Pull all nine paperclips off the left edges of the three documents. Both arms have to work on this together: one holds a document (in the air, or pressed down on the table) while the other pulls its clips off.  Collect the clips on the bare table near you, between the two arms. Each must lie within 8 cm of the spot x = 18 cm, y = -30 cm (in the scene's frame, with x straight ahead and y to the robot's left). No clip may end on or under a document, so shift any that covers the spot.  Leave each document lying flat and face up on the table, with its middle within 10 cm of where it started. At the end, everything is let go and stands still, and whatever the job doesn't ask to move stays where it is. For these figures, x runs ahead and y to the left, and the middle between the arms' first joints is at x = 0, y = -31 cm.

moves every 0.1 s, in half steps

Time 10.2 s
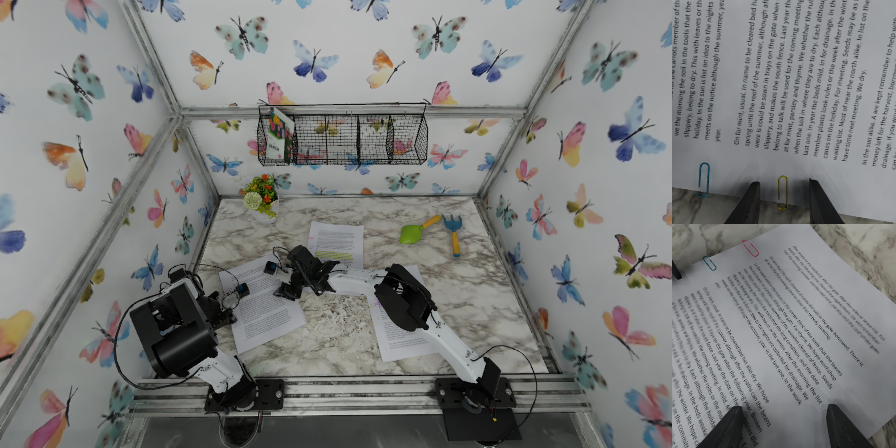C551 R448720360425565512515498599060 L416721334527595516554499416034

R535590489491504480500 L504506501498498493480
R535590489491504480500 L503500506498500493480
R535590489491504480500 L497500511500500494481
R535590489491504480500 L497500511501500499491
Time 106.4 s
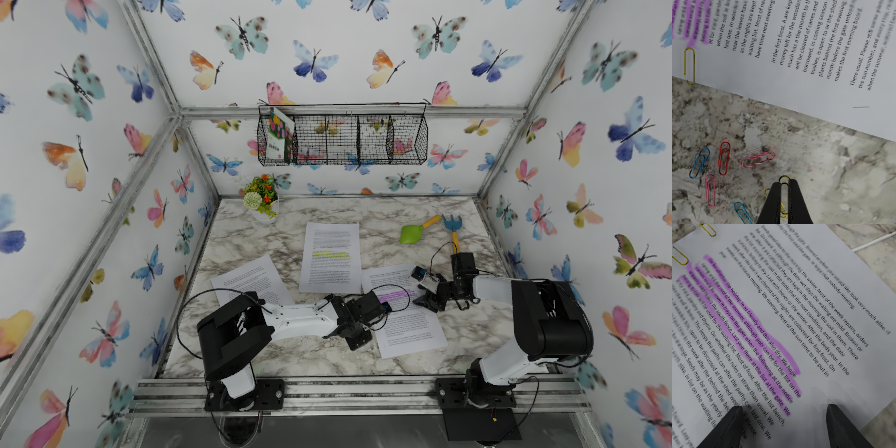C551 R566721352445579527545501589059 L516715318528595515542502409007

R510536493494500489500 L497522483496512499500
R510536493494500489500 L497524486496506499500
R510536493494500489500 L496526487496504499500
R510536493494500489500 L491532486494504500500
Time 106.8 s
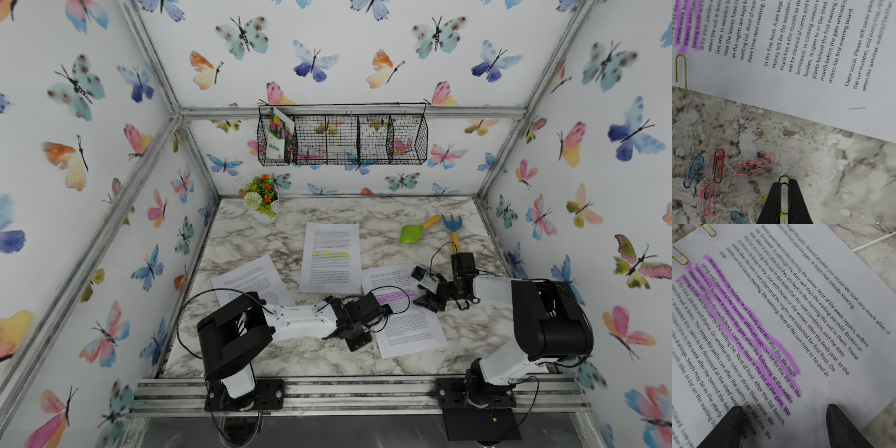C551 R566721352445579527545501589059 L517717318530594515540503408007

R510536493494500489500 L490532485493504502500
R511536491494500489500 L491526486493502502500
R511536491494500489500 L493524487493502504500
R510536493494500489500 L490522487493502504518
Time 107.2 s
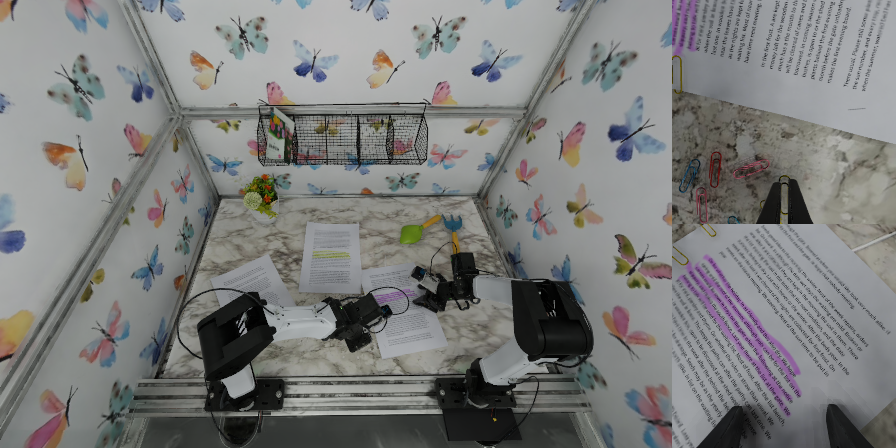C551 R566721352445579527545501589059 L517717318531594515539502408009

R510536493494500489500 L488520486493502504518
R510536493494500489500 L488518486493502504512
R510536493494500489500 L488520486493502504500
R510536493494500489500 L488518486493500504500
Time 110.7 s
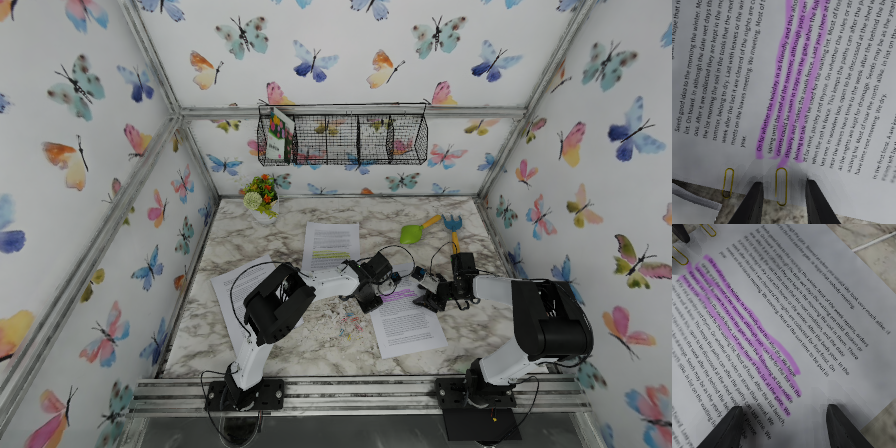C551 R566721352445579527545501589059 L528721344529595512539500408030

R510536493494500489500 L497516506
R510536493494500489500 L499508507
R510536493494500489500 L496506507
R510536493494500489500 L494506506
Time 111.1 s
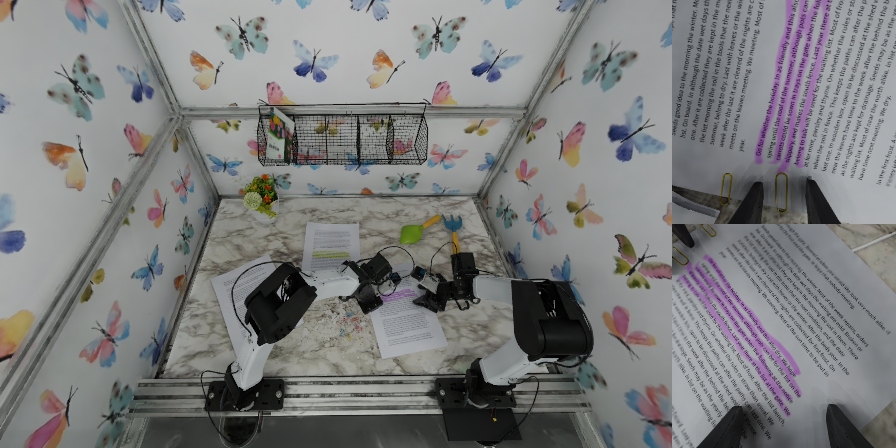C551 R566721352445579527545501589059 L528721345529595512539500408030

R510536493494500489500 L494506506
R510536493494500489500 L494506506
R511536491494500489500 L494506506
R510536493494500489500 L494506503
R510536493494500489500 L494506503
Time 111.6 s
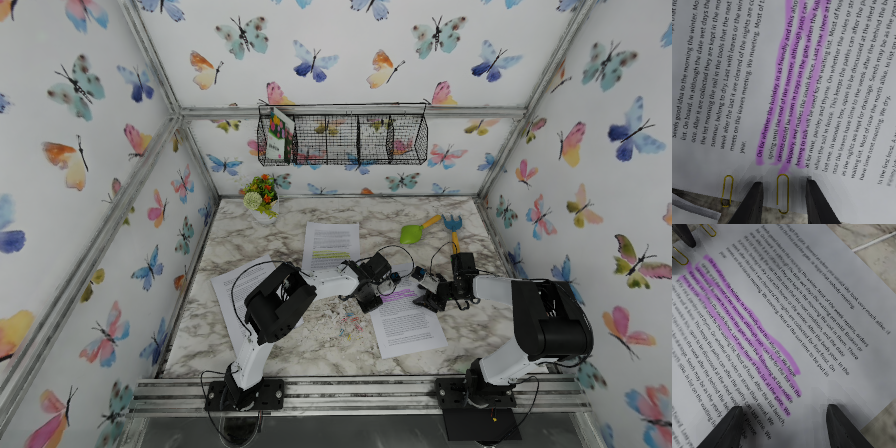C551 R566721352445579527545501589059 L528721345530595512538499407030

R510536493494500489500 L494506503
R511536491494500489500 L494506503
R510536493494500489500 L496504501
R510536493494500489500 L496504501
R510536493494500489500 L496504501
R511536491494500489500 L497504500
R510536493494500489500 L497504500
R510536493494500489500 L496504501
R510536493494500489500 L497504500
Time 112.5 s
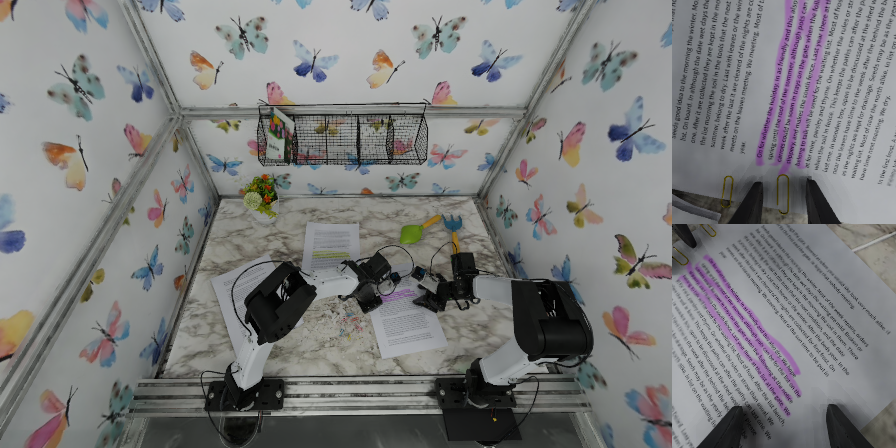C551 R566721352445579527545501589059 L528721345530595511538499407031

R510536493494500489500 L497500500500500500483
R510536493494500489500 L497496500500500500483
R510536493494500489500 L494496503501498501482
R510536493494500489500 L493498504501498504491
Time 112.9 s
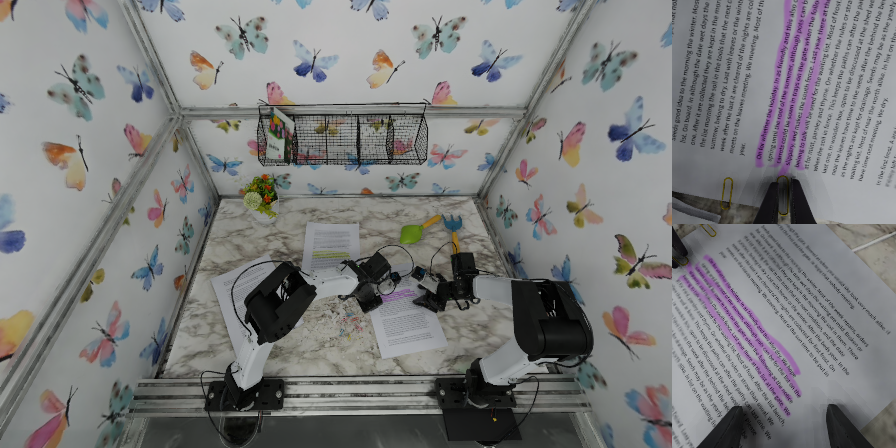C551 R566721352445579527545501589059 L528721345531594511538498407008

R510536493494500489500 L494498500
R511536491494500489500 L494498497
R511536491494500489500 L494498497
R511536491494500489500 L494498497
R511536491494500489500 L494498497
R511536491494500489500 L496498499
R511536491494500489500 L496492499
R511536491494500489500 L493486499
R511536491494500489500 L482482496
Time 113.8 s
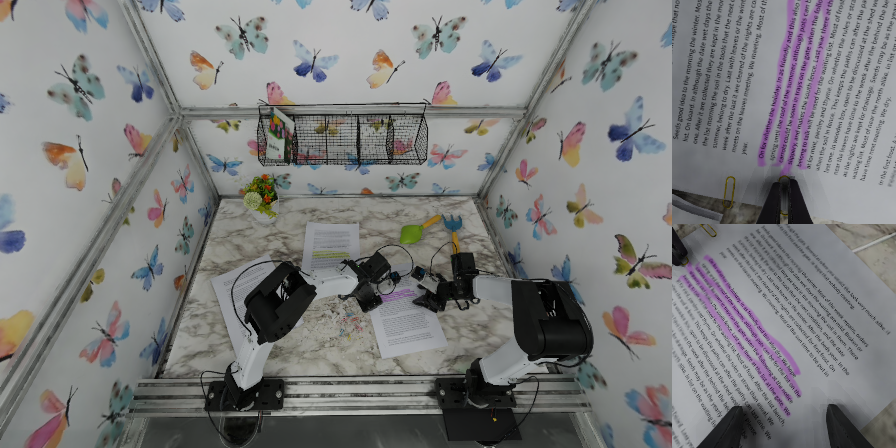C551 R566721352444579527545501589059 L528721345531595511538499407007

R511536491494500489500 L467478494
R511536491494500489500 L455474490
R511536491494500489500 L447470488
R511536491494500489500 L457468489
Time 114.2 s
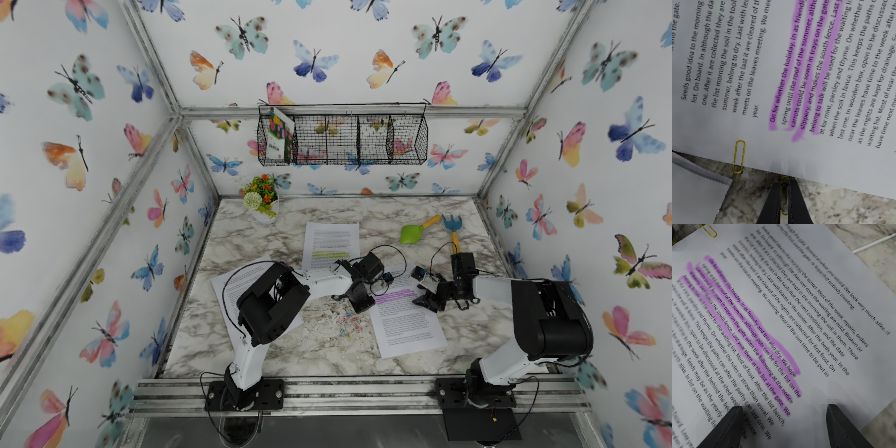C551 R566721352444578527545501589059 L520721344526596511540500408007

R511536491494500489500 L481468490501502493500
R511536491494500489500 L490450490503504489500
R511536491494500489500 L490436490503504486500
R511536491494500489500 L497438494503504486500
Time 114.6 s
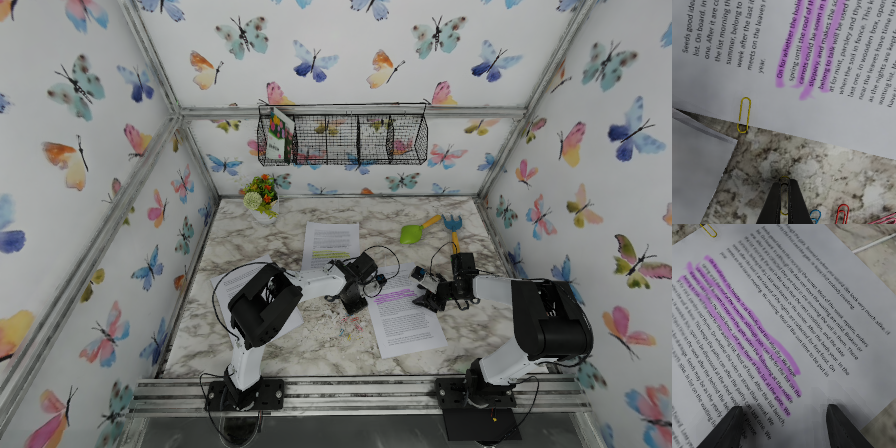C551 R566721352444578527545501589059 L514720343522597510540500408007

R511536491494500489500 L510444498504504484500
R511536491494500489500 L518458498504506484500
R511536491494500489500 L521464498504506484500
R511536491494500489500 L523462500504504484500
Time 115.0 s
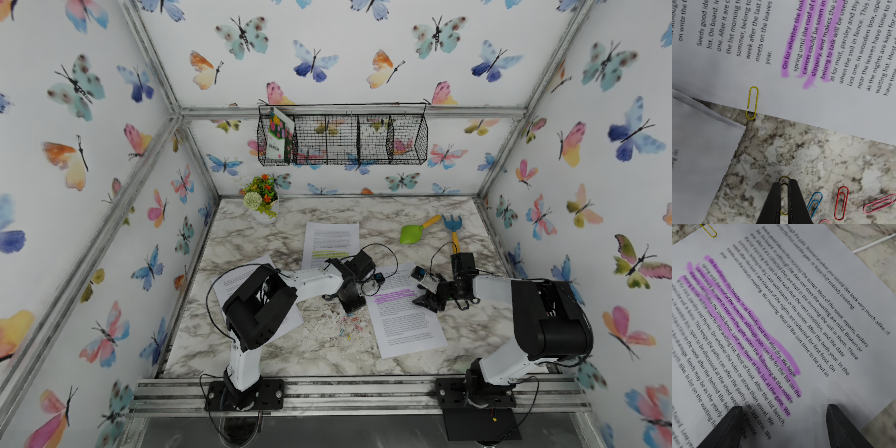C551 R566721352444578527545501589059 L513718343522597511540501408007

R511536491494500489500 L523462500504504484500
R511536491494500489500 L523466500504504484500
R511536491494500489500 L518476498501504487500
R511536491494500489500 L514488500500502492500
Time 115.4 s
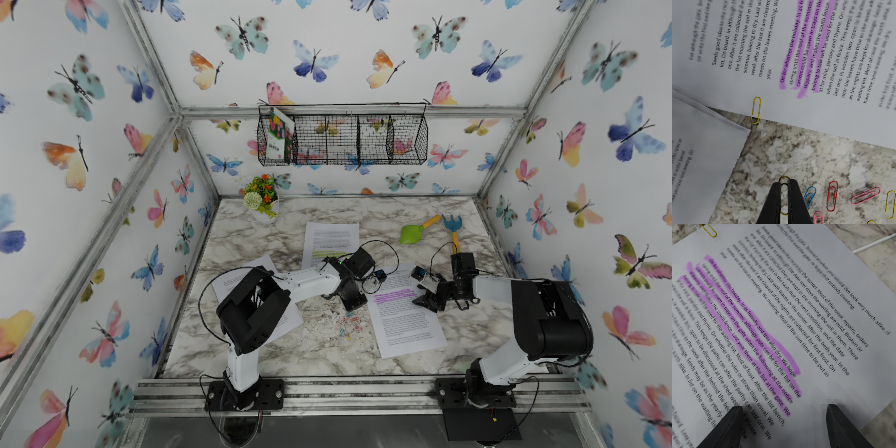C551 R566721352444578527545501589059 L515714343527595512539501408007

R511536491494500489500 L508498500
R511536491494500489500 L506502500
R511536491494500489500
R511536491494500489500
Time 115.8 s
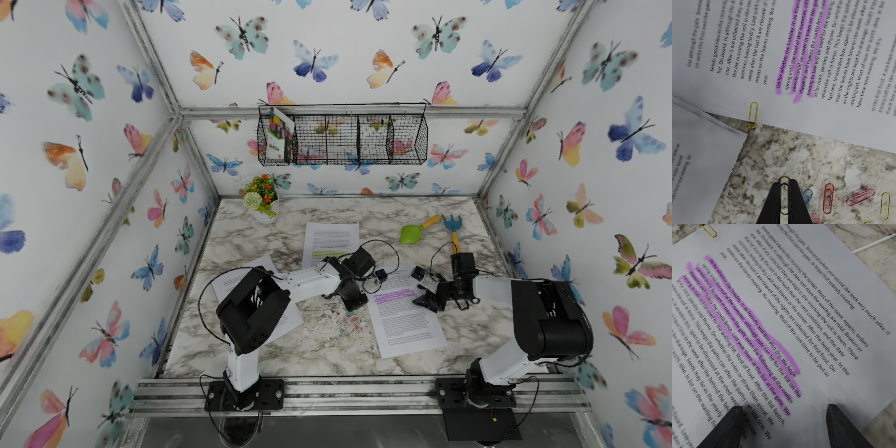C551 R566721352444578527545501589059 L516713343529595512538500408007

R511536491494500489500
R511536491494500489500
R511536491494500489500
R511536491494500489500 L494504486500486500500
R511536491494500489500 L488504475500474500500
R511536491494500489500 L481502465500460500500
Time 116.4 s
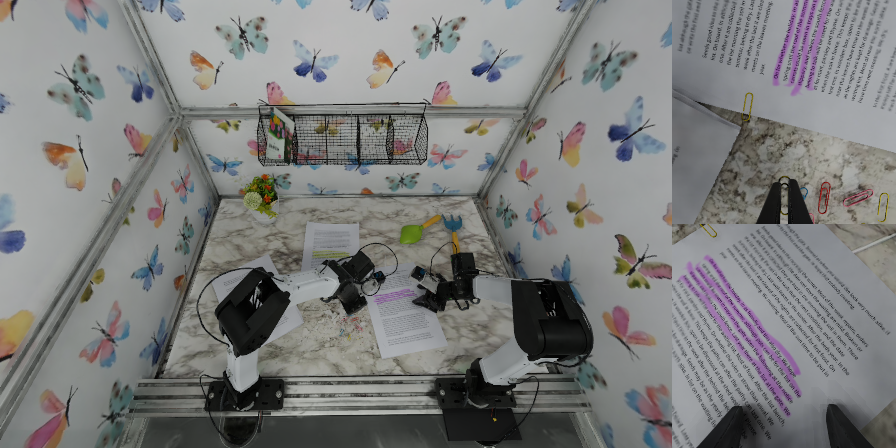C551 R566721352444578527545501589059 L515715340528595512543498410007

R511536491494500489500 L484494465503452500500
R511536491494500489500 L485488469506446497500
R511536491494500489500 L483492472506442500500
R511536491494500489500 L478494474506440500500
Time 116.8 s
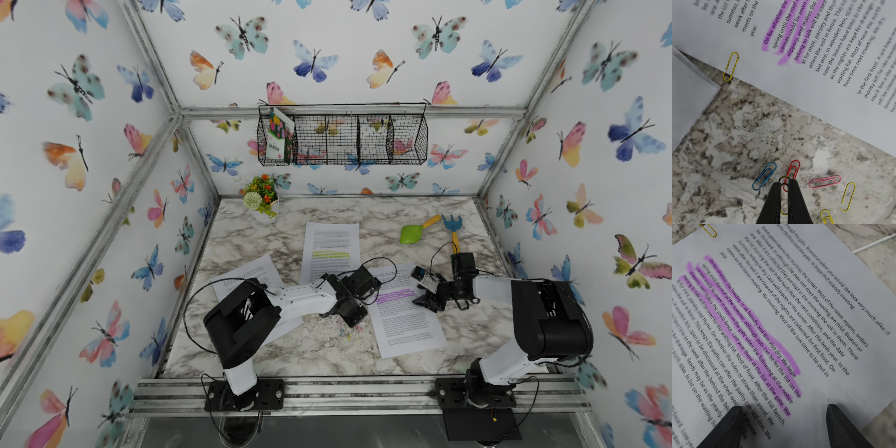C551 R566721352444578527545501589059 L513715332525595517561498421007

R511536491494500489500 L478496474506440500500
R511536491494500489500 L475496474506440500500
R511536491494500489500 L474496472506440500500
R511536491494500489500 L477496486506452500500
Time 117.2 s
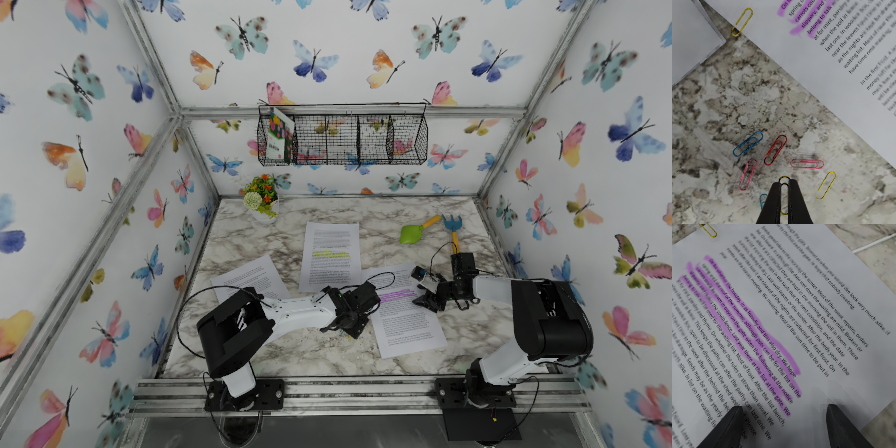C551 R566721352444578527545501589059 L512715326521595523578498438007

R511536491494500489500 L477506495506462503500
R511536491494500489500 L477514498504468504500
R511536491494500489500 L479518496506474506500
R511536491494500489500 L483518500506482506500
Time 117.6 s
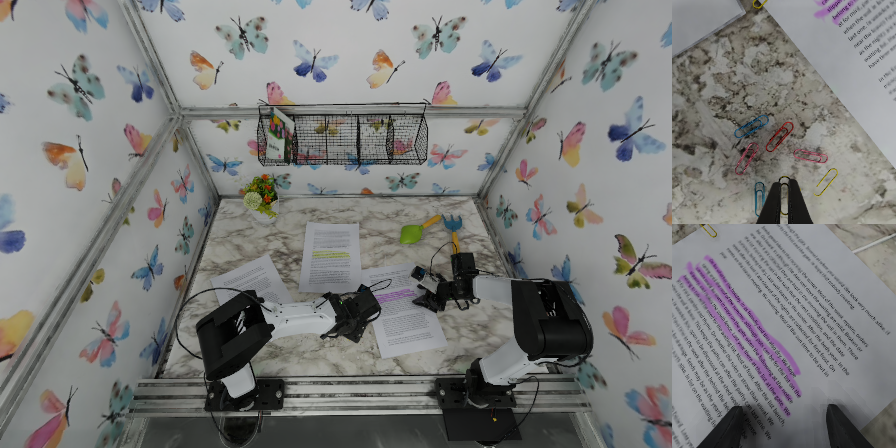C551 R566721352444578527545501589059 L510716324517595525586498448007

R511536491494500489500 L489518506506488503500
R511536491494500489500 L490522510506492503500
R511536491494500489500 L489526509506494506500
R511536491494500489500 L489524509504494507500
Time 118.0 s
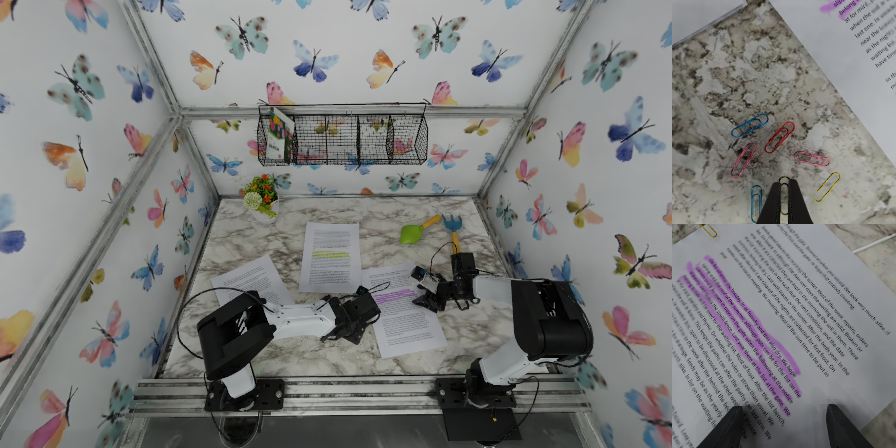C551 R566721352444578527545501589059 L510718323518595526587497450007

R511536491494500489500 L489518509504494507500
R511536491494500489500 L489512509504494507500
R511536491494500489500 L487508507504496507518
R511536491494500489500 L487508507504496507518
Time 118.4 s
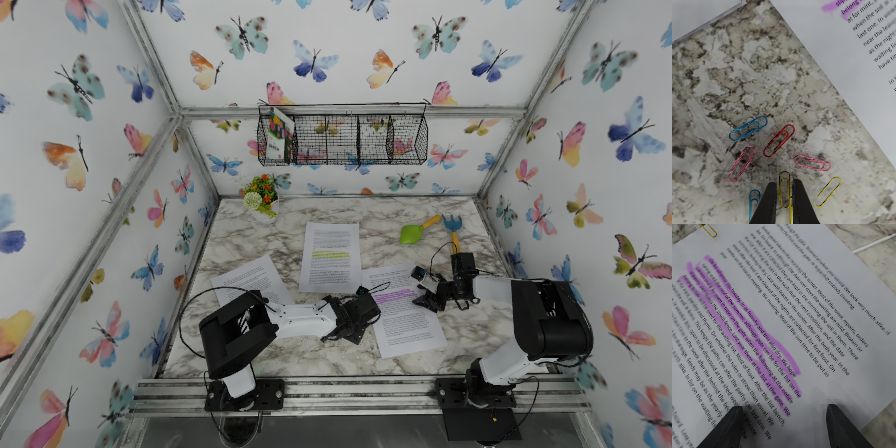C551 R566721352444578527545501589059 L510719324518595526587497451018

R511536491494500489500 L487508507504496507512
R511536491494500489500 L486508506504496507500
R511536491494500489500 L486508506504496507500
R511536491494500489500 L487508504504496507500
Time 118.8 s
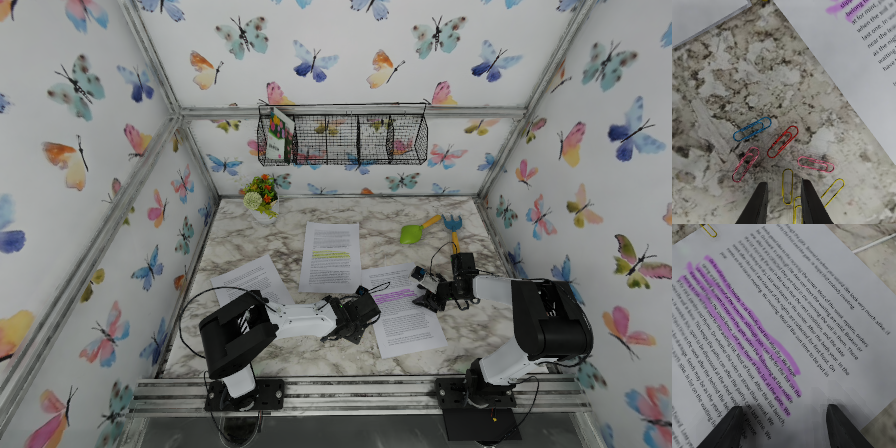C551 R566721352444578527545501589059 L509719324517595528587499451024

R511536491494500489500 L490506504503498506500
R511536491494500489500 L493506502
R511536491494500489500 L496502499
R511536491494500489500
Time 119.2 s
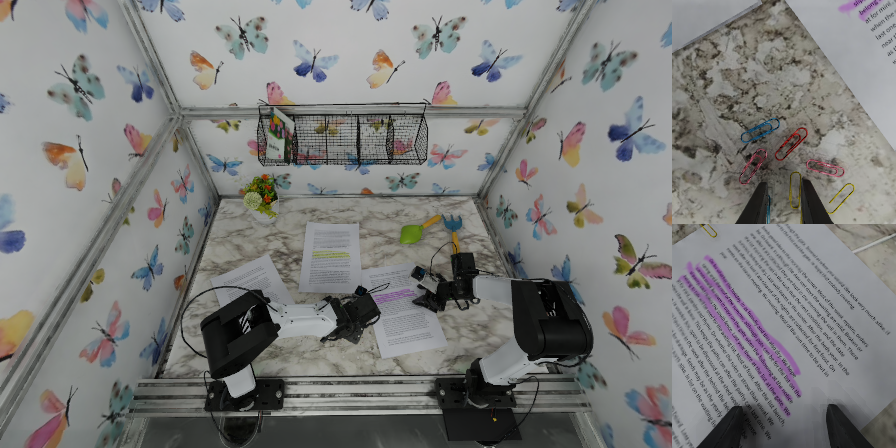C551 R566721352444578527545501589059 L509720325515595529588501452024

R511536491494500489500
R511536491494500489500
R511536491494500489500 L501480501499516501500
R511536491494500489500 L503458506499530501500
R511536491494500489500 L517452525499544499500
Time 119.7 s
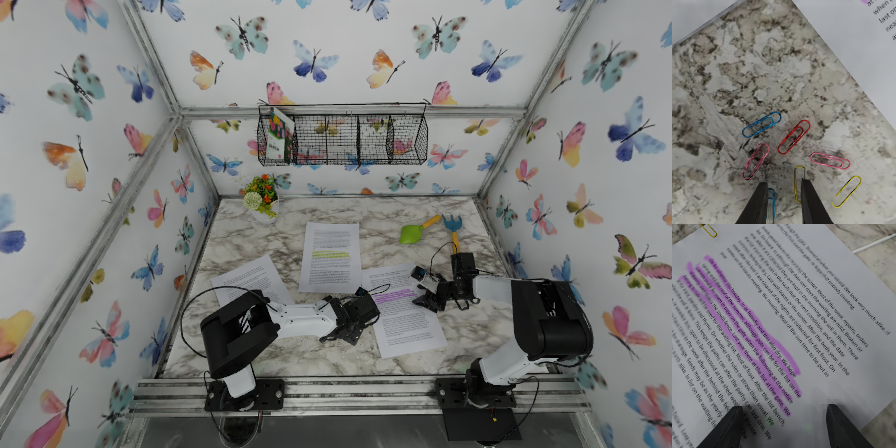C551 R566721352444578527545501589059 L507719324513595527584504446024

R511536491494500489500 L535446545498554493500
R511536491494500489500 L549456564500560492505
R511536491494500489500 L554472568498566493505
R511536491494500489500 L554490568497568497500
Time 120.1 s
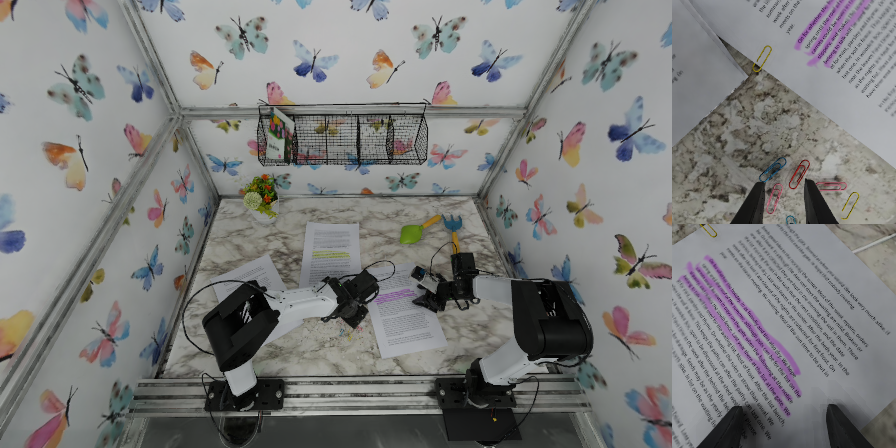C551 R566721352444578527545501589059 L512714335521595523570502428028

R511536491494500489500 L552496567497570497500
R511536491494500489500 L554492568497570494500
R511536491494500489500 L555488567498570493500
R511536491494500489500 L543486544498554493500
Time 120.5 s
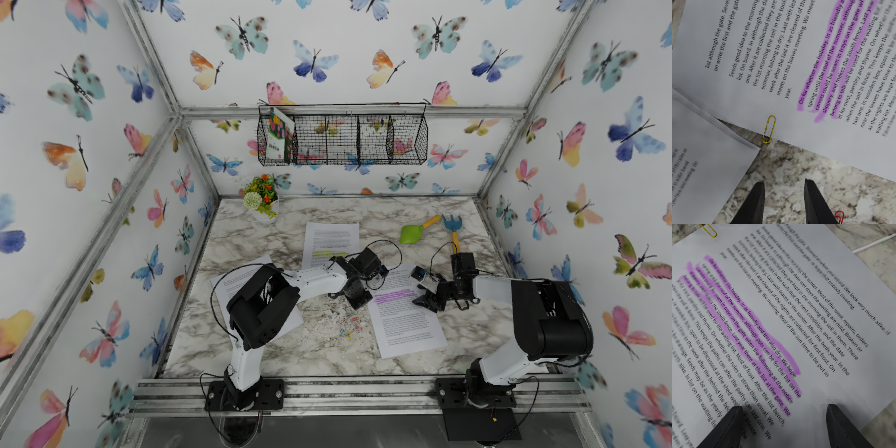C551 R566721352444578527545501589059 L519716348525596516547502412028

R511536491494500489500 L537490536498550493505
R511536491494500489500 L532492528496546493505
R511536491494500489500 L532494531496540493500
R511536491494500489500 L523500522496528493500
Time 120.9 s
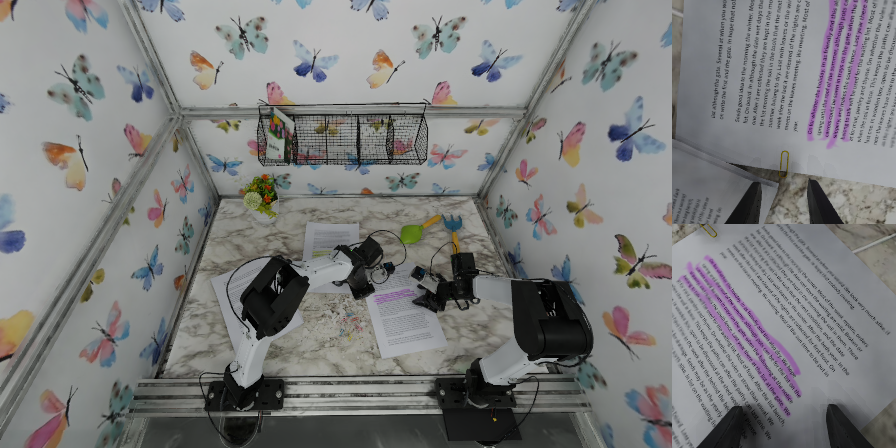C551 R566721352444578527545501589059 L522717353527596510530501405033

R511536491494500489500 L516508510496520493500
R511536491494500489500 L513512501497514492500
R511536491494500489500 L514512503497510492500
R511536491494500489500 L514510505498506490500
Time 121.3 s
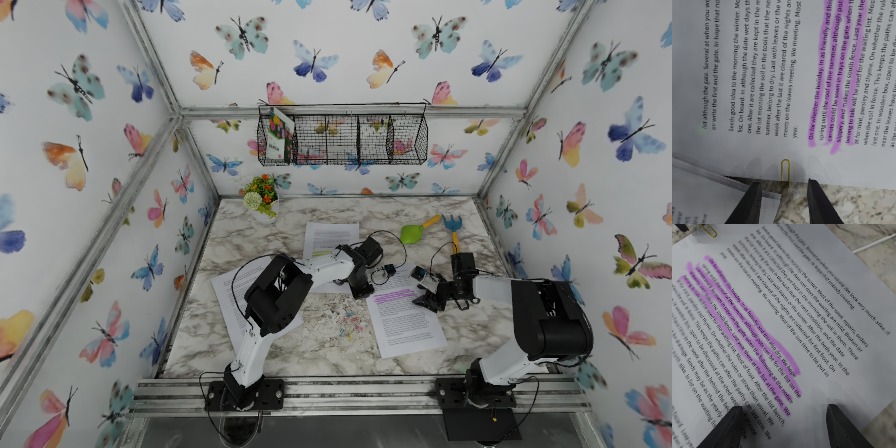C551 R566721352444578527545501589059 L523719353527596508525501403033

R511536491494500489500 L513514504498504490500
R511536491494500489500 L511516503497504492500
R511536491494500489500 L511518503497504492500
R511536491494500489500 L513514504497504492500
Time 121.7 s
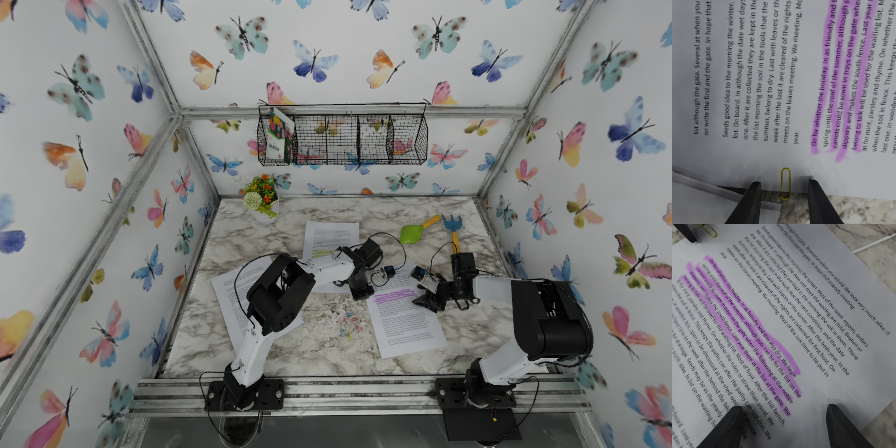C551 R566721352444578527545501589059 L523721354527596508525501403033

R511536491494500489500 L511508503498504490500
R511536491494500489500 L511508503497504492500
R511536491494500489500 L511506503497504492500
R511536491494500489500 L511506503497504492500
R511536491494500489500 L511506503497504492500
R511536491494500489500 L511506503497504492500
R511536491494500489500 L511506503498504493500
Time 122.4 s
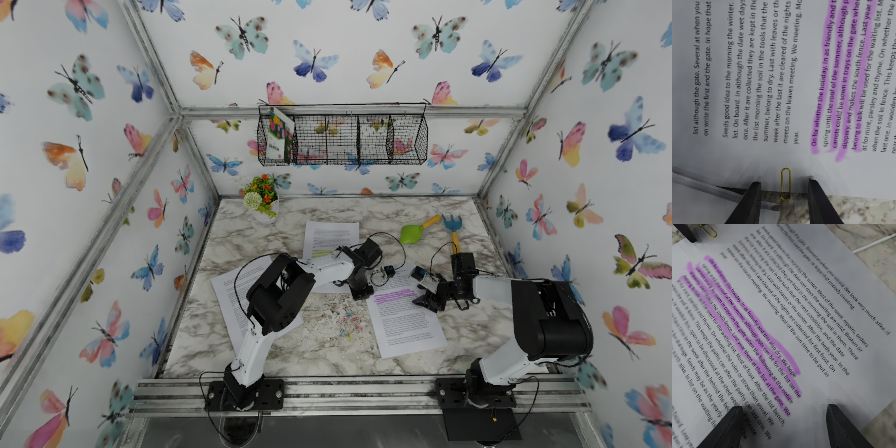C551 R566721352444578527545501589059 L523721354527596507525500403033

R511536491494500489500 L511506503498504493500
R511536491494500489500 L511506503500504494500
R511536491494500489500 L509506503500502494500
R511536491494500489500 L509506503
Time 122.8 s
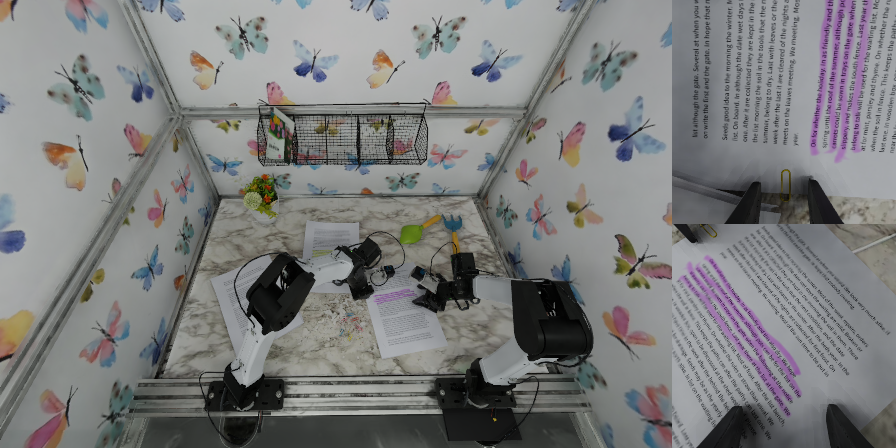C551 R566721352444578527545501589059 L523721354529596506524499403033

R511536491494500489500 L509506503
R511536491494500489500 L509506503
R511536491494500489500 L509506503
R511536491494500489500 L509502503501500496480
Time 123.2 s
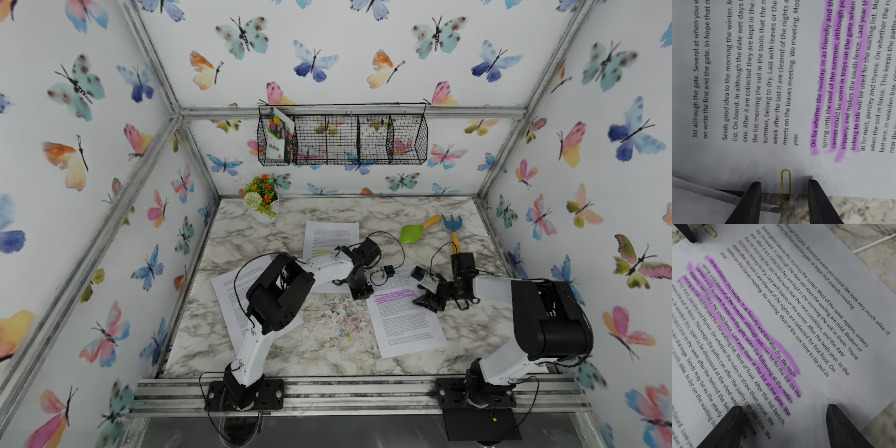C551 R566721352444578527545501589059 L523721354530595506524498403029

R511536491494500489500 L509498503501500496480
R511536491494500489500 L504500504501500499481
R511536491494500489500 L499500501501500501492
R511536491494500489500
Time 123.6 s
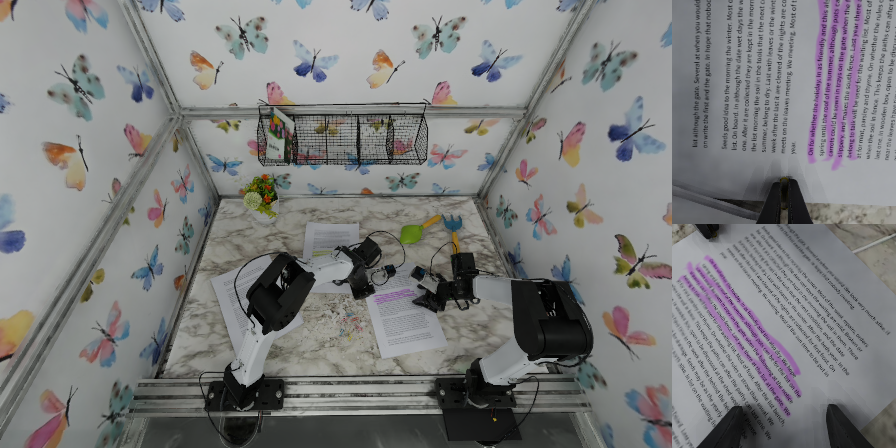C551 R566721352444578527545501589059 L525721354532595506523498403007

R511536491494500489500 L496500501
R511536491494500489500
R511536491494500489500
R511536491494500489500
R511536491494500489500
R511536491494500489500 L497492500
R511536491494500489500 L497484500
R511536491494500489500 L494476500
R511536491494500489500 L492468500
R511536491494500489500 L479464499
R511536491494500489500 L465460499
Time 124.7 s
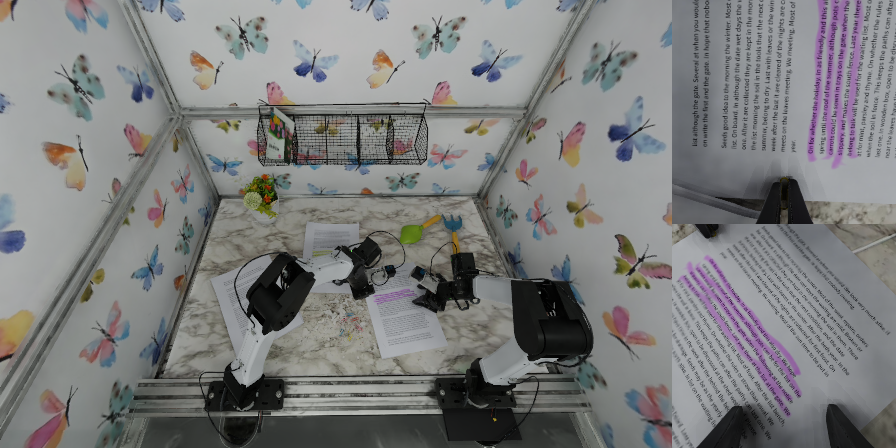C551 R566721352444578527545500589059 L524721354531595505522498403007

R511536491494500489500 L455458501
R513536490493500487500 L448456500
R513536490493500487500 L458456501
R513536490493500487500 L477458500
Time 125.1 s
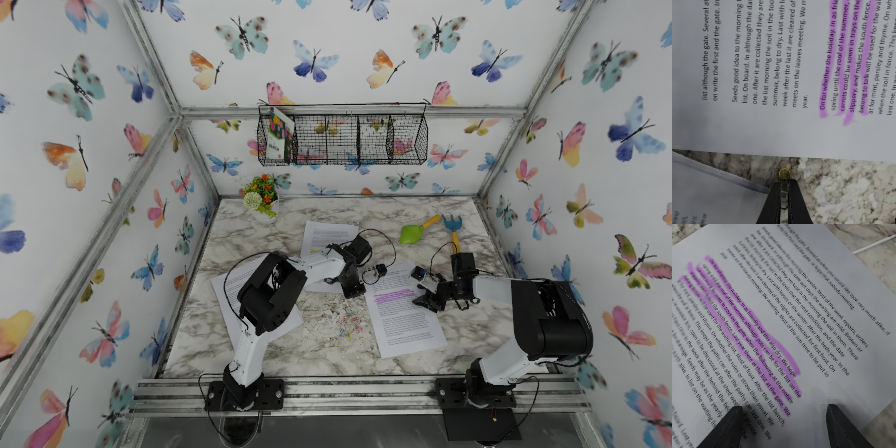C551 R566721352444578528545500589059 L516720354529596504524497403007

R513536490493500487500 L480450498504502496500
R513536490493500487500 L473440499504500496500
R513536490493500487500 L477442498504500496500
R513536490493500487500 L484448499503500494500
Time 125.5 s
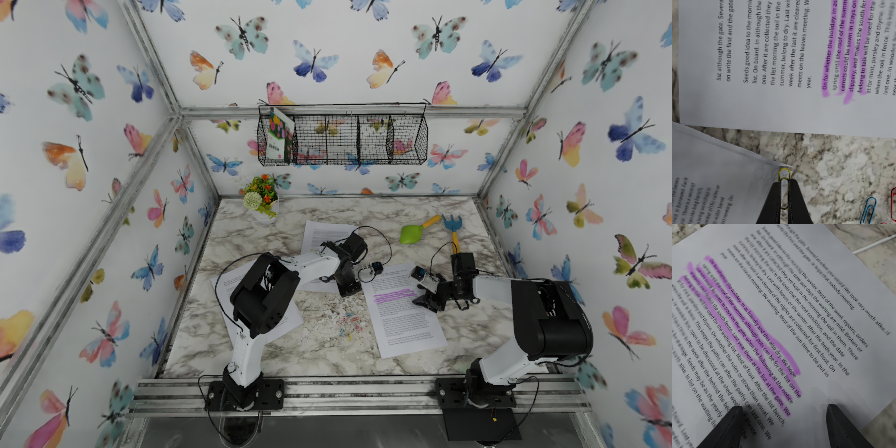C551 R566721352444578528545500589059 L513717354529596505524498403007

R513536490493500487500 L496462496
R513536490493500487500 L497470494
R513536490493500487500 L499470496
R513536490493500487500 L500470497
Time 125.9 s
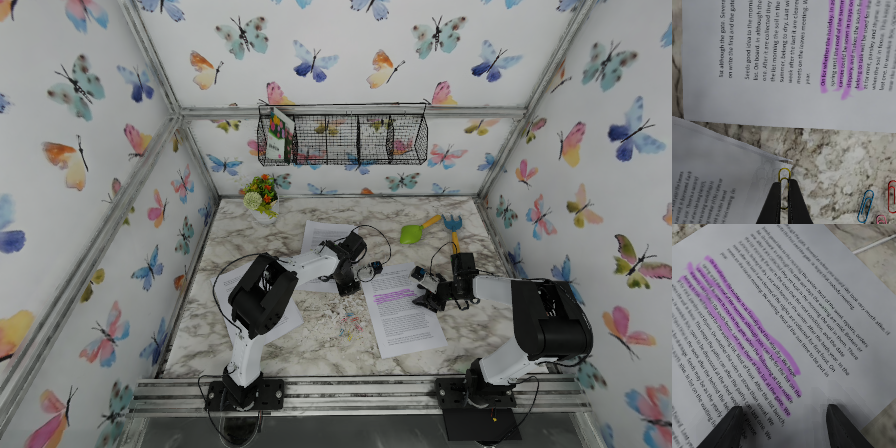C551 R566721352444578528545500589059 L513716354529596505523498403007

R513536490493500487500 L500470497
R513536490493500487500 L501478499
R513536490493500487500 L503488497
R513536490493500487500
